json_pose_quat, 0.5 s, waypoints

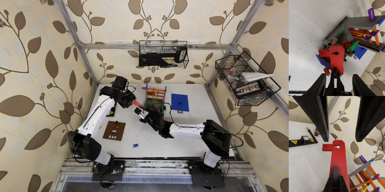R 316 106 209, 80 57 -18, 57 -62 53, 7. L 340 157 258, 40 -38 -84, 56 -62 55, 44. Camera -127 70 889, 63 1 -78, 1 -100 -1
{"right": {"position": [0.316, 0.106, 0.209], "rotation": [0.016, -0.635, -0.434, -0.639], "gripper": 0.007}, "left": {"position": [0.340, 0.157, 0.258], "rotation": [0.258, 0.893, 0.348, 0.123], "gripper": 0.044}}

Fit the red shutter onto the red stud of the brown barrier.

{"right": {"position": [0.316, 0.106, 0.206], "rotation": [0.015, -0.636, -0.436, -0.637], "gripper": 0.000}, "left": {"position": [0.341, 0.156, 0.253], "rotation": [0.255, 0.894, 0.349, 0.118], "gripper": 0.045}}
